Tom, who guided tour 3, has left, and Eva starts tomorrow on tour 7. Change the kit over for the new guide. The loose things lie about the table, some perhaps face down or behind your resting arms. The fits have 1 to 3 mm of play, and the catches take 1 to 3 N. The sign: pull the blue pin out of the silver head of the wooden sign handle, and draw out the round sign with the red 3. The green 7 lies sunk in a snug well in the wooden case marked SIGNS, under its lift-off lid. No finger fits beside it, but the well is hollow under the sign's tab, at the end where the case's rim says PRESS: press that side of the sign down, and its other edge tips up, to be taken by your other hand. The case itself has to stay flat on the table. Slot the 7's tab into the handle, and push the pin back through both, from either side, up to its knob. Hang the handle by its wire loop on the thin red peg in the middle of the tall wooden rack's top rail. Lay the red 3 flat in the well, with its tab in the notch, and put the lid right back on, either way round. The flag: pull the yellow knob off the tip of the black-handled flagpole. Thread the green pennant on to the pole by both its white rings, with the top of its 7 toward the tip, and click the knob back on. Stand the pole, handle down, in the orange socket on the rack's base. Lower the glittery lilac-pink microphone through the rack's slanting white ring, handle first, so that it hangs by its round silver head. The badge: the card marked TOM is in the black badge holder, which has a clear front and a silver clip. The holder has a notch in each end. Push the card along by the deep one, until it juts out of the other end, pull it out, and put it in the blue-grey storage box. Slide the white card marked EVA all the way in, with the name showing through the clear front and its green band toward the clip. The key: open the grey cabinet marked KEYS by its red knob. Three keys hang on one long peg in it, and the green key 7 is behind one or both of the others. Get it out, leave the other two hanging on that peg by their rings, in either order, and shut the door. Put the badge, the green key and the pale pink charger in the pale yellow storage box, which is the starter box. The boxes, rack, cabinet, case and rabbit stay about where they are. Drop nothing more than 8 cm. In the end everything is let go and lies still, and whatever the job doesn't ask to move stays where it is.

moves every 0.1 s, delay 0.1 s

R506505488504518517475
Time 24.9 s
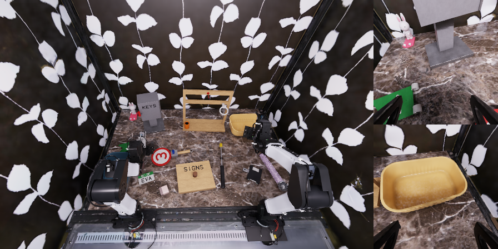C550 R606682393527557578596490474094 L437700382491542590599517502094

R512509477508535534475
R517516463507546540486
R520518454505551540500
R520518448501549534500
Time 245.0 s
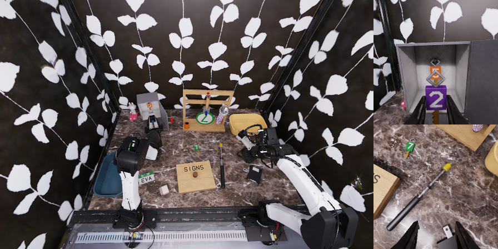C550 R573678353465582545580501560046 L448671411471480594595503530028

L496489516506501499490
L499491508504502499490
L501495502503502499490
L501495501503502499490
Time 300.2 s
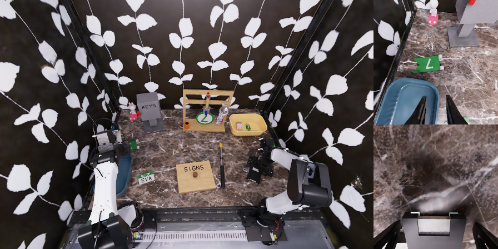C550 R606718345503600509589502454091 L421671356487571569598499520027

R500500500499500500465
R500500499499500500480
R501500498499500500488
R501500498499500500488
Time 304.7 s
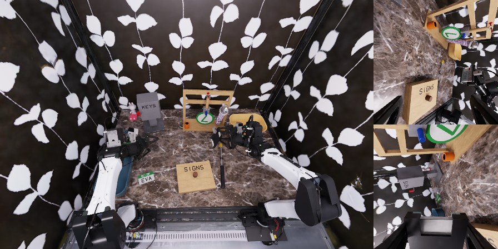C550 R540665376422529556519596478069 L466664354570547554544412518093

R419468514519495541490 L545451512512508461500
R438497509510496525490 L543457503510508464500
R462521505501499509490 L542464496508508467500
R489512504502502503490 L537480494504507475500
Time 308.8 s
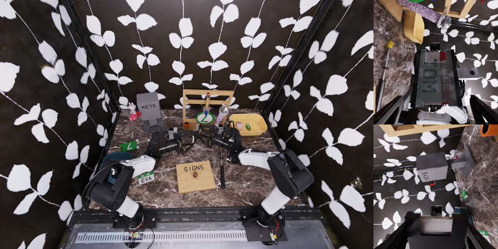C550 R519668379416507554498599484069 L512666365591507541500401516093

hold
hold
hold
hold
L500500501500500500464
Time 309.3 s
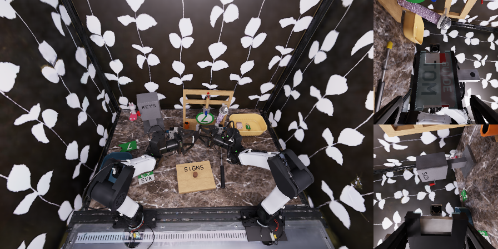C550 R519668379416507554498599484069 L512666365591507541500401516093

L500500500500500500464
L500501500500500500481
L500500500500500500489
L500500500500500500489
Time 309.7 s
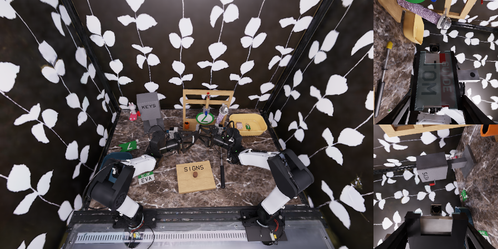C550 R519668379416507554498599484069 L512666365591507541500401516069

L500500500500500500489
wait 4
R500500500500500500523
R500500500500500500523
R500500500500500500517
hold
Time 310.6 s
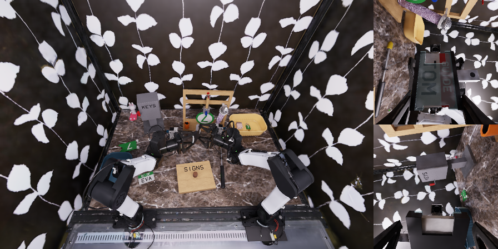C550 R519668379416507554498599484090 L512666365591507541500401517069

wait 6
R511499492 L493499497
R523499484 L485499494
R533499476501499500500 L480499491
R534492471503497500500 L477500487501502501490
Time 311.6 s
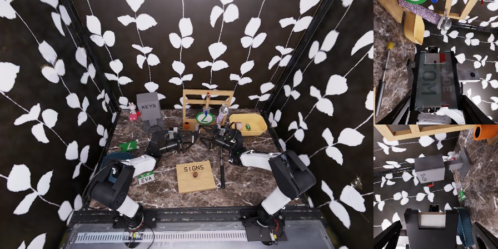C550 R525670376417509556498598482090 L509666365590507542500401516069

R524493470511489496500 L481505485509508504490
R514499469518481492500 L487510483516514508490
R505511472535473483500 L493520484535521514490
R499517472551467476500 L498528486552527519490
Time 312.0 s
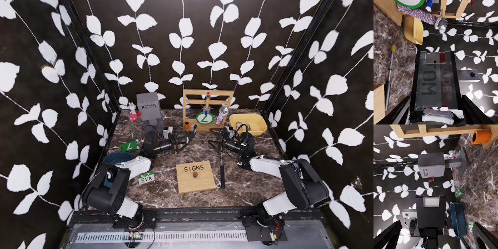C550 R533669371412506548505600496090 L504666363593507537506400502069

R498522481557468474460 L500543488555531522490
R500523489558470475460 L499547490555533522490
R502530492547471477460 L496549488545532521490
R505543491535473476460 L492555485534531522490
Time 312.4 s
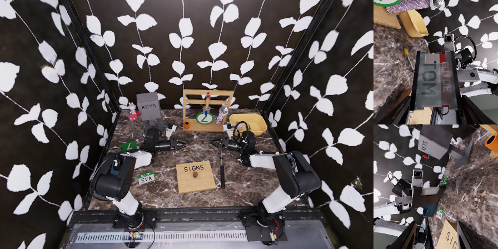C550 R535677370404510526522584550043 L504678364597516517522414453069

R507551484526473476460 L491554488533530522490
R509554479521473476475 L490551490534531522490
R509546480523473477493 L492542494538532518490
R509539482527472477500 L494535499542533515490
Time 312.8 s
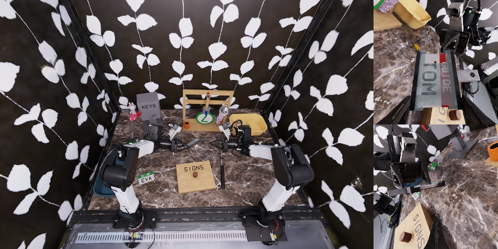C550 R537689371404528511526558577000 L503688367595532504524439425069

R507529488530471481500 L495535506544532516490
R506524493532472483500 L495537511544530517490
R505524499529477484500 L495540512539525519490
R504525504526481483500 L494541512534520520490
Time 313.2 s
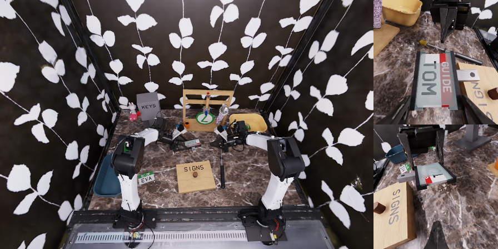C550 R538695374409542501510521597000 L502697376587549500509484402069

R501524506519488485500 L497538509524514516490
R498522509513493486500 L501535507516510511490
R494520503506496490500 L501534498503505505490
R490517502503497493500 L501534491494502502490
